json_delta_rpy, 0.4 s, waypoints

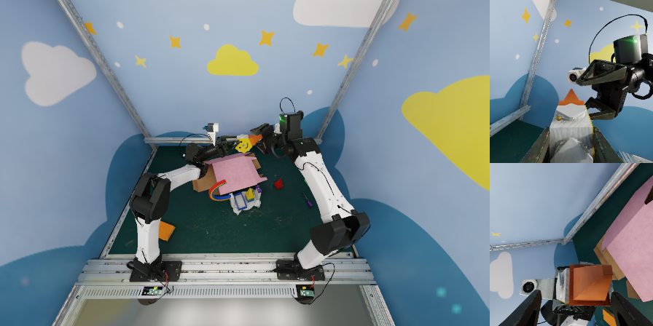R 443 -112 362, 64 63 -45, -25 -38 -89, 64. L 452 -30 343, 19 -91 36, -94 -6 32, 38. Camera -52 -56 800, 63 -2 -78, -1 -100 2

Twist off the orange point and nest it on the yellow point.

{"right": {"position": {"x": 12.2, "y": 5.5, "z": -15.0}, "rotation": {"roll": -0.4, "pitch": 0.4, "yaw": -1.2}, "grip": 0.70}, "left": {"position": {"x": -0.2, "y": 0.1, "z": 0.3}, "rotation": {"roll": 0.0, "pitch": -0.1, "yaw": 0.0}, "grip": 0.00}}
